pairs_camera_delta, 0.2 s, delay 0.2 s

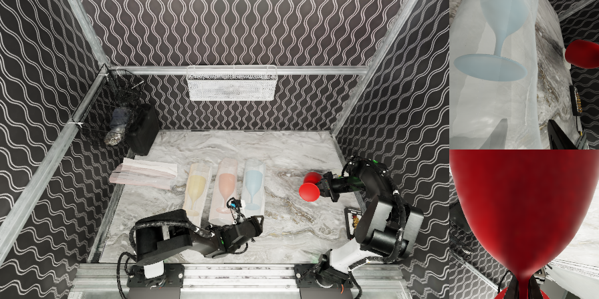R 342 159 835, -73 26 64, 33 94 0, 11. L 132 283 850, 62 -21 76, 66 -39 -65, 41. Camera 908, 0 -63 -78

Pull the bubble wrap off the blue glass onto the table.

R: position x=-3 y=-61 z=+22 rotation rx=-11.6 ry=-7.6 rz=+20.1 grip=-11 | L: position x=+5 y=-6 z=-2 rotation rx=+0.4 ry=+0.9 rz=-0.8 grip=+1
